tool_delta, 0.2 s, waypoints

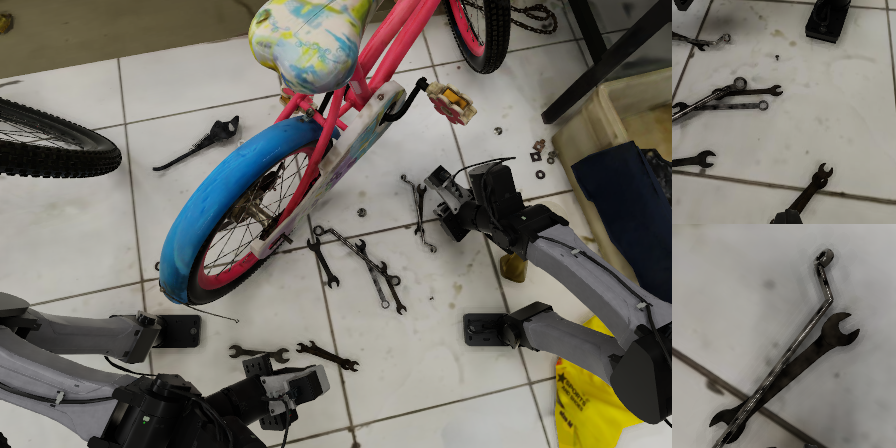R 237 799 207, -35 88 32, 71 3 70, 13. L -37 631 -99, 73 63 27, 34 1 -94, 0. Camera 874, 1 98 21, 100 -1 0

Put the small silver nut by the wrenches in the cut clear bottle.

R504523465500501501487
